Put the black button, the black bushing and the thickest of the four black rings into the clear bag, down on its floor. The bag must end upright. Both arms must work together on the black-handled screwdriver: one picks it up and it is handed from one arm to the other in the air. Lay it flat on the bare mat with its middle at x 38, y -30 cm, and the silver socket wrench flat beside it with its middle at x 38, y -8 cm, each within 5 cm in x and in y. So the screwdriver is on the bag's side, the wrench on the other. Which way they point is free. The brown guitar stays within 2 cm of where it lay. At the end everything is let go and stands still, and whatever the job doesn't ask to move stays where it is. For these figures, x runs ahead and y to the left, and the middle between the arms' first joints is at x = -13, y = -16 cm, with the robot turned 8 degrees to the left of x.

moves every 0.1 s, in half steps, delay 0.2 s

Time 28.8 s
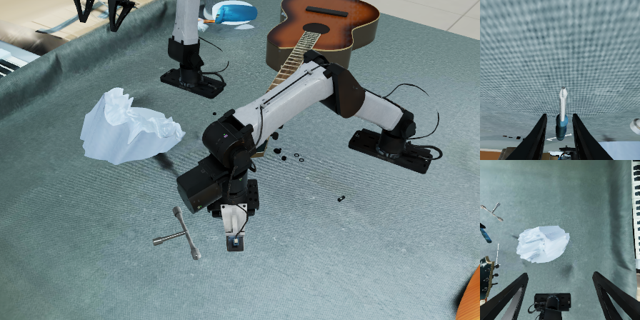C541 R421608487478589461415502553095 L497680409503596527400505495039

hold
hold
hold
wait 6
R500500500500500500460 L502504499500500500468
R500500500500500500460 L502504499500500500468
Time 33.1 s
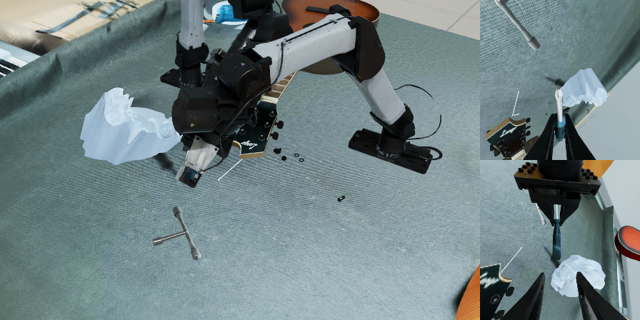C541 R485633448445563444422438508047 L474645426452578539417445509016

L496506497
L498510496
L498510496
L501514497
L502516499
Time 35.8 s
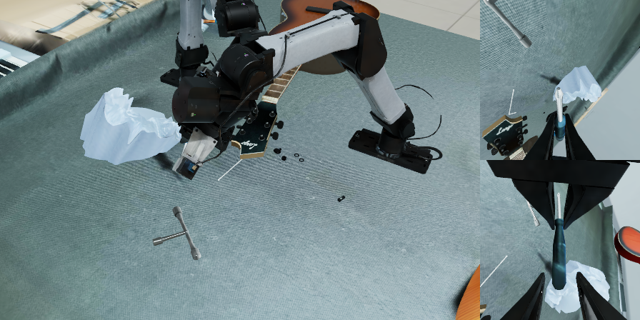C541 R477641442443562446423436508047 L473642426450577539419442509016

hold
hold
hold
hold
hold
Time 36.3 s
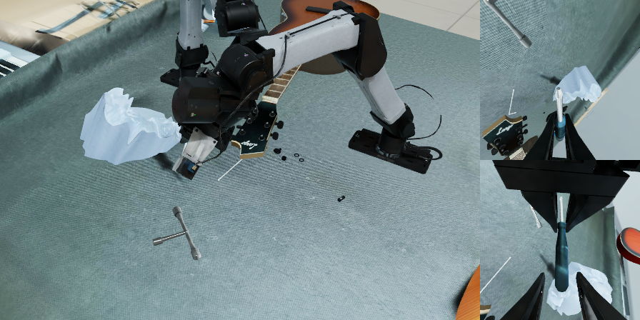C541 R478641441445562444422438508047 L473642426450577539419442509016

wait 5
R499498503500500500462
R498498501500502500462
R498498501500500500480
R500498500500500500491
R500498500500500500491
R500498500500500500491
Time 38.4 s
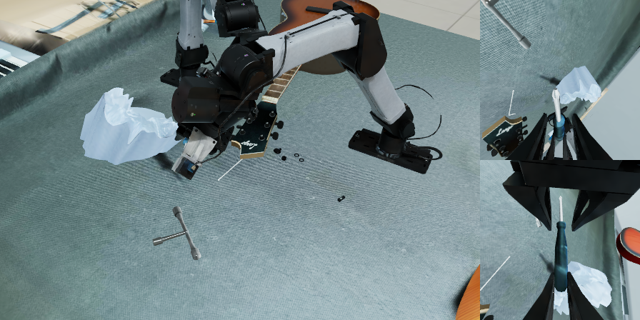C541 R477641441445562445422437507019 L473642426449577539419442510038

L514488488
L523474474
L537448454498506501500
L547428430493510504500
R484498491492514493490 L559448435478530514500
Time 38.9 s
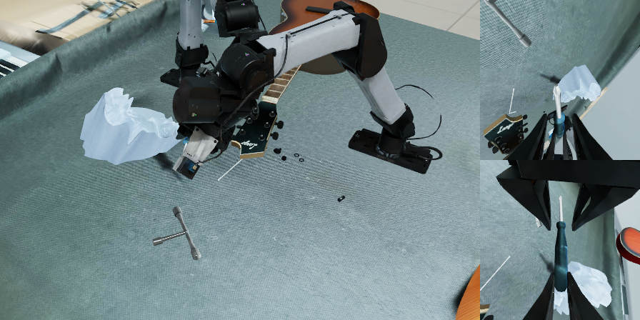C541 R477641441445562445422437507019 L474640425449576540419442509038

R466498482485528490490 L570478456464550521500
R436504468474550480490 L594516477459568517500
R417512458468568474490 L610512478452576521500
R404532455464580469490 L633502469450576526500
R403542458460588467490 L649500465450576529500
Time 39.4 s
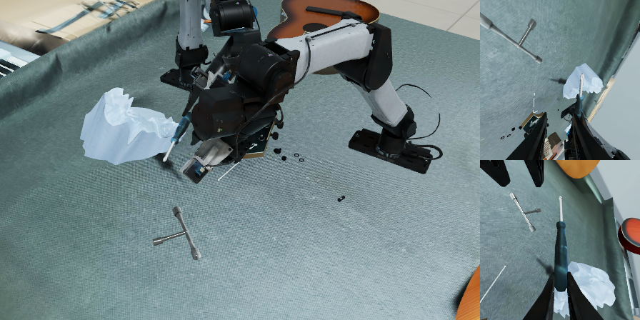C541 R473639439442562446421442519019 L482636413449577539427438529038

R408554463455590467490 L640504474446580531500
R413564464455592465490 L624510482444586532500
R414584466455592465490 L606520503437594535500
R413602467455594462490 L599526516434600537500
R424608477458590463490 L588528538432604538500
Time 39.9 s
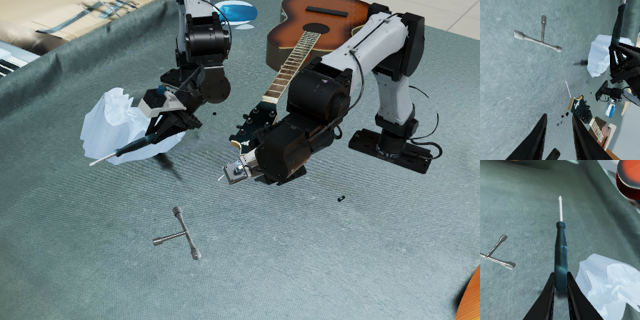C541 R452646427431564467439472574019 L510643405455580540462442572038

R440606484459588465490 L572524543430608544500
R466600500470564473490 L556528563432610543500
R485596510482544482490 L545532580434610542500
R496586518497524490490 L530538604436610541500
R502582517507514496490 L516538625436610541500
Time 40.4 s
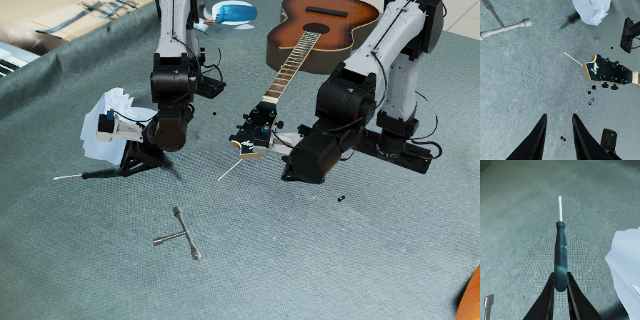C541 R436662421432572485482504598019 L527653414460583539523467592038

R500576518512508498490 L501536626438604542500
R501568520515504499490 L493534619442598540500
R500558521514502501490 L488526592449580536500
R500554521514502501490 L486522573457566530500
R500548521514502501490 L488514542466546522500
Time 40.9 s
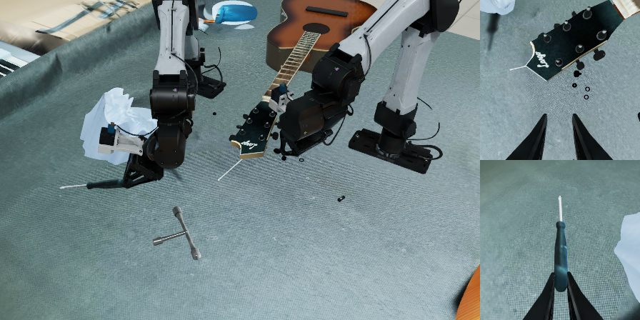C541 R437671422434574489490505599019 L531662439466586538576501564038

R500544521514502501490 L489508526474532518500
R499538519513502502490 L493502508481518512500
R499534519512502501490 L497498499488510507500
R499532519512502501490 L499494494491504505500
R499532519512502501490 L503494496492502502500
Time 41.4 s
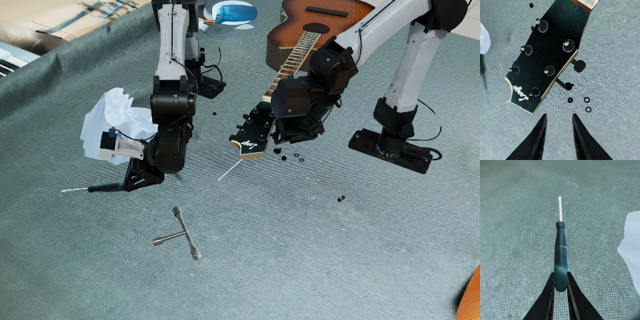C541 R437673422434574490490505599019 L528666451466588534591522535038

R499530519512502501490 L505494497494502501500
R499520516510502502490 L505494497
R499508512 L506496499
R498500505 L507498501
R497496504 L505500502
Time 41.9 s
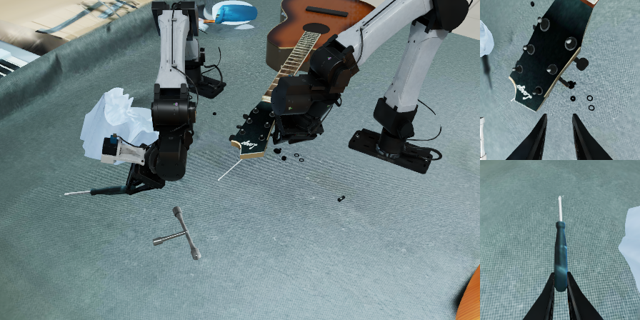C541 R437677424434575494491500600019 L527665450464588532591525533038

R499496503 L505500502
R499496503 L504502503
hold
R499496498
R500496496
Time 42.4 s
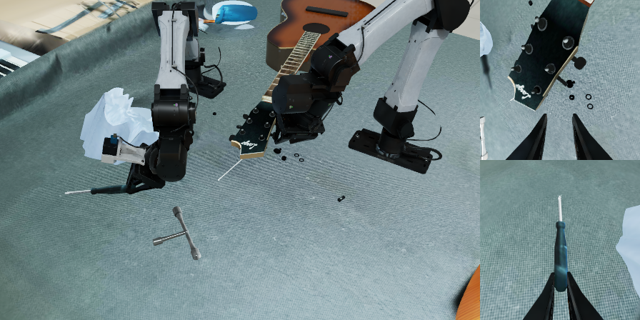C541 R437678425434575495491499600019 L528665450465588531591525532038

R499496494
R499496494
R499496494
R499496494496498502531
R499498494496498502531
R500498496497498499521
hold
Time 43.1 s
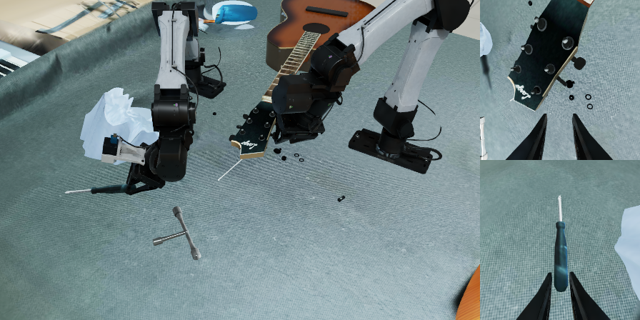C541 R436678425433574495491498600038 L528665450465588531591525532038

hold
hold
R501478497496500500500
R501456493490500498500
R502412490487492498500
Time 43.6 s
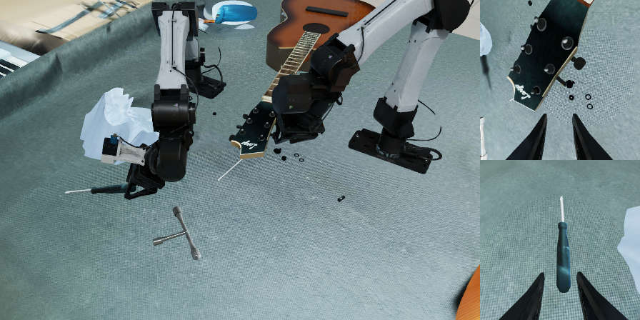C541 R436678425433574494491500600048 L528665450465589531591525532039

R501370488486484496500
R499326498491468491500
R500310509501456488500
R493320542508448485500
R485336571514444484500
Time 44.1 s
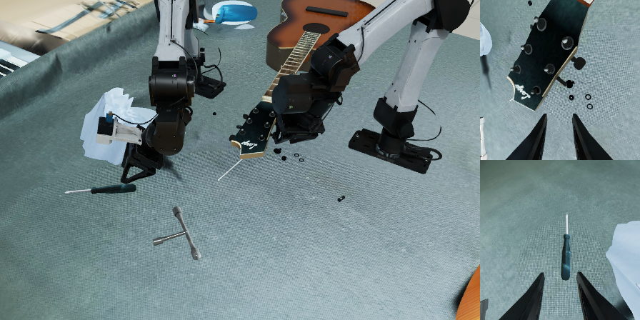C541 R437660423435574484482505598048 L528665450465589531591525532039

R479360602517444484500
R479378619519444485500
R480400630519440485500
R482412634518438484500
R482428643518436484500
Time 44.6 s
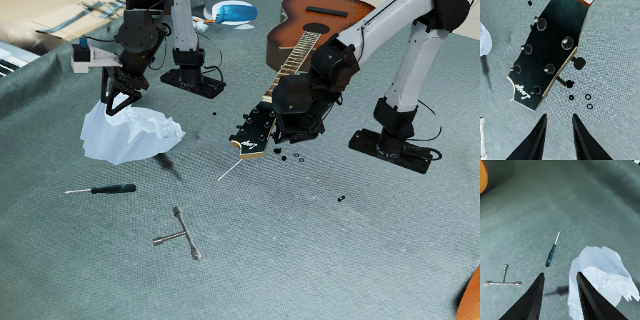C541 R430628439446579471456503590048 L528665450465589531591525532039

R486434645516434483500
R491452642516434483500
R496464638513434482500
R504478611511440483500
R514488587509444484500
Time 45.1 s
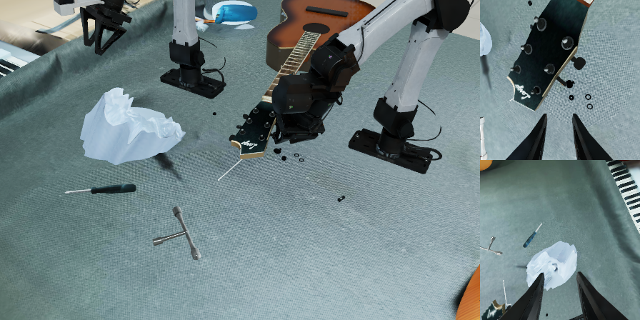C541 R420612470460585466434499575048 L528665450465589531591525532039

R523492549504452486500
R525486525497460490500
R524478503490470494500
R520476494487478498500
R519476488487484498500
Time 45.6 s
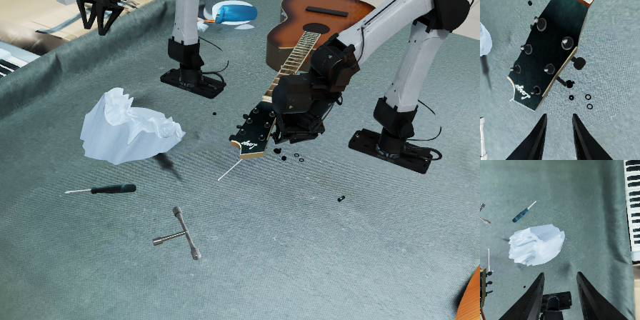C541 R418612488474591468420498559048 L528665450465589531591525532039

R516476487486490499500
R513476486486492499500
R511478487486494499500
R508480489488496499500
R505486493491498500500
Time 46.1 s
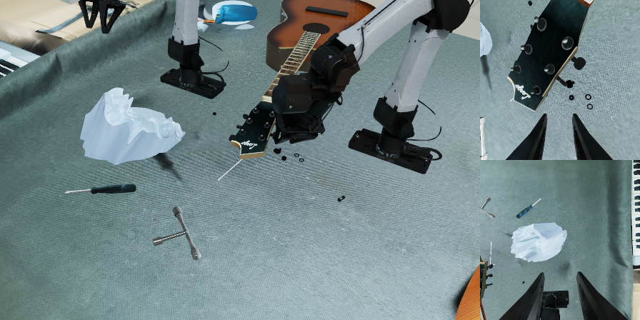C541 R419611488477591465416499554048 L528665450465588531591525532039

R502492495
hold
hold
hold
hold
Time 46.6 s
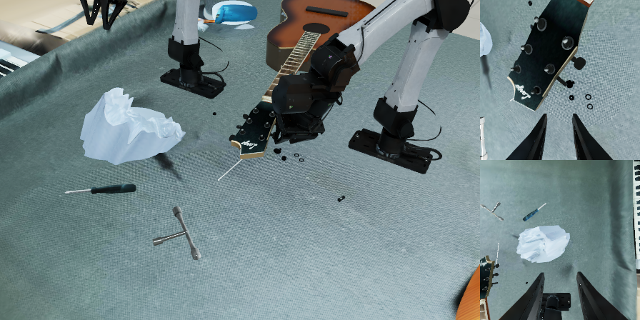C541 R421608487478589461415502553048 L528665450465588531591525532039

hold
hold
hold
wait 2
L502514504503500494489
L503528505505500488489
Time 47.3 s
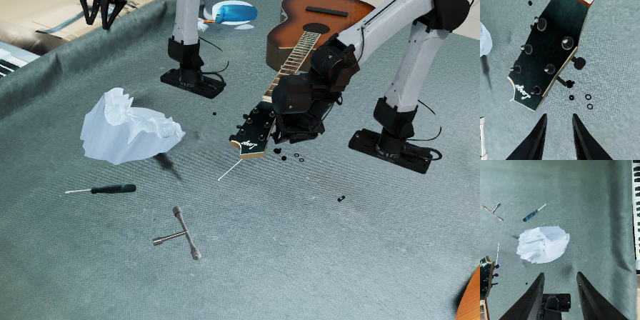C541 R421608487478589460415502553048 L528665450465588531591525532039

L503546510508500480493
L504554512508500477500
L505554513508500476500
L506552511508498477500
L505544509506498481500
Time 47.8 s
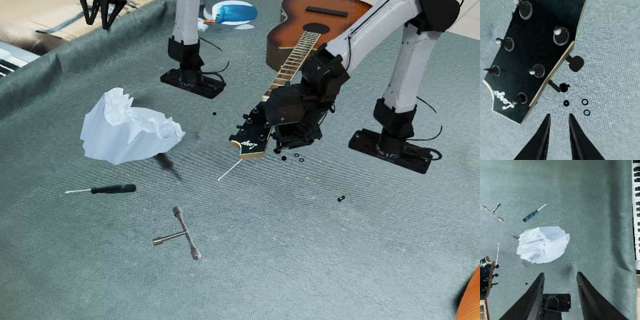C541 R421608487478589460415502553048 L529672452475590535594514532028

L503538505504498482500
L500526504502498487500
L501522502501498488500
L496510497499498494500
L495506496
